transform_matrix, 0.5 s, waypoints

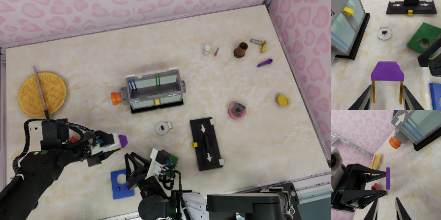R 221 99 82, 90 39 -17, 10 -58 -81, 24. L 274 144 70, 11 -77 -63, -99 -9 -6, 42. Camera 156 3 767, 27 -6 -96, -21 -98 0
right matrix: 0.418 0.101 0.903 0.221 -0.711 -0.582 0.394 0.099 0.565 -0.807 -0.171 0.082; gripper: 0.024
left matrix: 0.014 -0.994 0.107 0.274 -0.632 -0.092 -0.770 0.144 0.775 -0.057 -0.629 0.070; gripper: 0.042

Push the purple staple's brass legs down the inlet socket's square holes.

right matrix: 0.429 0.098 0.898 0.255 -0.703 -0.588 0.400 0.114 0.568 -0.803 -0.183 0.074; gripper: 0.023
left gripper: 0.031
